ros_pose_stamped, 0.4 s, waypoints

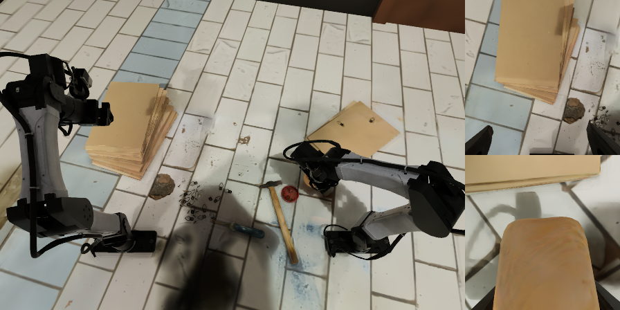R 221 -267 67, 38 -22 -90, -77 -61 -18, 70. L 278 425 317, 46 0 -89, 1 -100 1, 92. Camera -199 27 932, 50 0 -86, 0 -100 0
right_pose: {position: {x: 0.2205, y: -0.2673, z: 0.0674}, orientation: {x: 0.869, y: -0.441, z: 0.226, w: 0.012}}
right_gripper: {position: 0.0700}
left_pose: {position: {x: 0.2785, y: 0.4253, z: 0.3169}, orientation: {x: 0.972, y: 0.006, z: 0.236, w: 0.002}}
left_gripper: {position: 0.0918}

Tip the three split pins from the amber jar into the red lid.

right_pose: {position: {x: 0.2245, y: -0.2756, z: 0.0539}, orientation: {x: 0.876, y: -0.323, z: 0.344, w: 0.099}}
right_gripper: {position: 0.0655}
left_pose: {position: {x: 0.2785, y: 0.4253, z: 0.3170}, orientation: {x: 0.972, y: 0.006, z: 0.236, w: 0.002}}
